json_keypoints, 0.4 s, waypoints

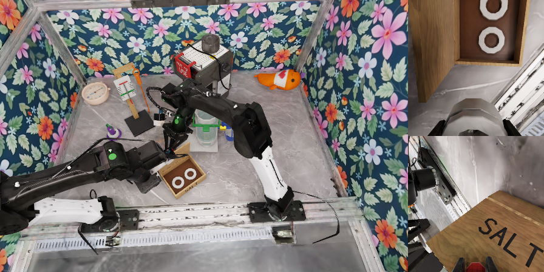R 212 75 157, -50 44 -74, 49 -56 -67, 16. L 104 134 152, 22 -13 -97, -81 -57 -11, 49. Camera -188 -35 875, 53 -2 -85, -5 -100 -1
{"right": {"points": [272.5, 21.8, 246.4, 203.6, 85.1, 169.2, 221.2, 65.0, 145.2]}, "left": {"points": [77.4, 150.5, 268.0, 75.8, 114.8, 148.4, 131.9, 154.0, 155.8]}}

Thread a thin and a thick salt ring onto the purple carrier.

{"right": {"points": [271.3, 21.4, 246.8, 206.3, 80.6, 164.4, 217.0, 68.3, 150.0]}, "left": {"points": [94.5, 207.5, 274.3, 99.0, 177.8, 154.8, 140.6, 215.3, 160.3]}}
